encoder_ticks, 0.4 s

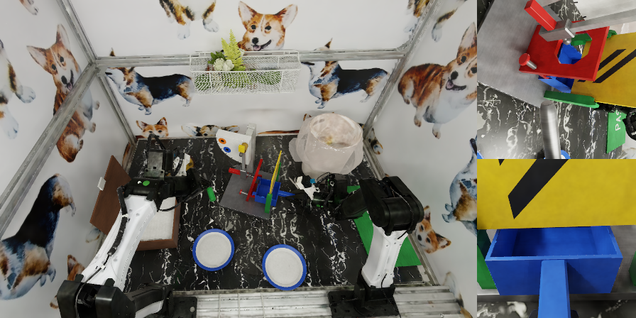R joints 3 114 39 42 -62 -29, 363 -132 59, 33 91 -26, 94 -35 -3, 17. L joints -9 71 65 -43 34 -37, 302 165 247, 44 -63 -64, 7 -68 73, 9. Camera -128 69 894, 63 -1 -77, -3 -100 -1
2087,3344,2493,2526,1344,1715,17,1951,2859,2784,1555,2433,1627,9

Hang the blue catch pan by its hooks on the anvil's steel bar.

2084,3350,2514,2518,1350,1708,0,1951,2859,2784,1555,2433,1627,0
